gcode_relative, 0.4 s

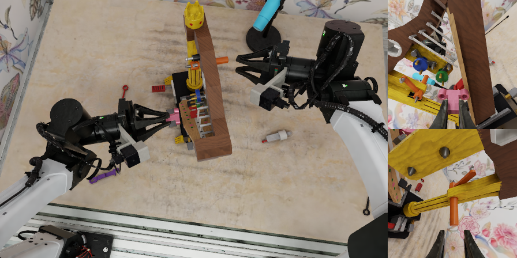R 448 -61 246, 14 97 -22, 45 13 89, 23. L 316 89 210, 31 -95 -6, -58 -13 -81, 13. Camera 159 1 764, 25 4 -97, 13 -99 -1

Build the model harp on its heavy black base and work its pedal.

T1 G91 G1 X0.0 Y0.0 Z0.0 A0.0 B0.0 C0.0 S22.7
T2 G91 G1 X-1.8 Y4.9 Z0.6 A0.3 B-0.1 C0.1 S0.0
